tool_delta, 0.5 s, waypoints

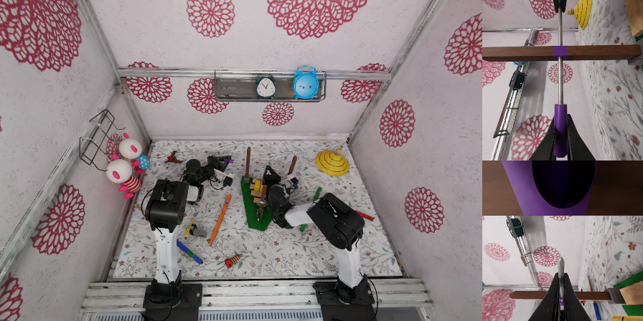R 133 762 554, -6 0 100, 0 100 0, 6. L -45 761 607, 76 0 65, -1 100 2, 13. Camera 909, 1 79 62, 100 -2 0

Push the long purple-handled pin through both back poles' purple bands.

R500500500500500500498 L506496486501503502517
